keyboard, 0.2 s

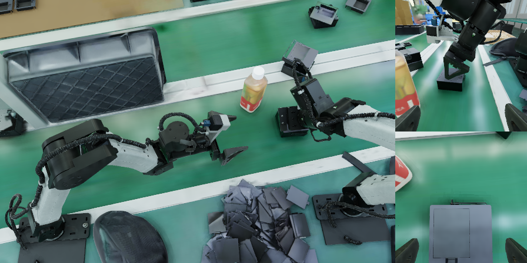R 285 819 438, -4 86 50, 99 -2 12, 94. L 96 757 353, 96 4 27, 27 -1 -96, 93. Camera 884, -2 90 43, 100 2 0

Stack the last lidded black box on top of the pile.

-
